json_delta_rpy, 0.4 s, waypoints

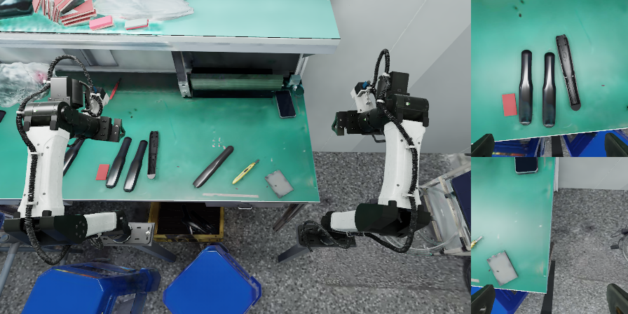R 280 -385 293, 43 8 -90, 7 -100 -5, 94. L 261 369 274, 42 -5 -91, -10 -99 1, 94. Camera -168 -17 951, 45 -2 -89, 0 -100 2

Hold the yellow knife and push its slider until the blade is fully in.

{"right": {"position": {"x": 4.8, "y": 50.0, "z": -25.0}, "rotation": {"roll": 9.8, "pitch": 5.3, "yaw": 7.1}, "grip": 0.77}, "left": {"position": {"x": -9.7, "y": -60.0, "z": -20.0}, "rotation": {"roll": -0.7, "pitch": -6.8, "yaw": -4.4}, "grip": 0.98}}
